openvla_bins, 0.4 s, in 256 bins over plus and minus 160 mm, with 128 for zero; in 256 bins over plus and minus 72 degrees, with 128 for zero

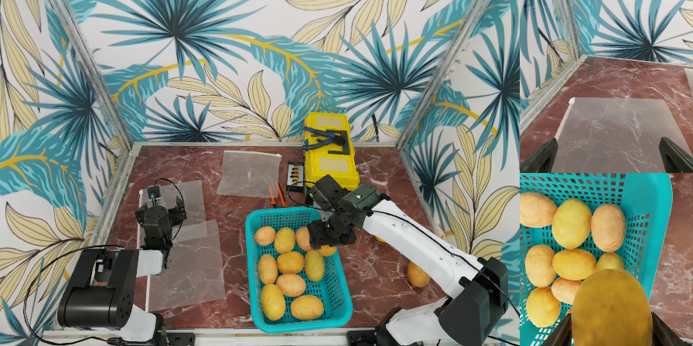R 175 189 788, -11 52 84, 98 -9 19, 65. L -314 95 921, -27 -53 81, 96 -19 19, 93. Camera 895, 2 -63 -78

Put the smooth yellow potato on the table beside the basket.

215 138 126 134 136 136 67 128 128 128 128 128 128 255
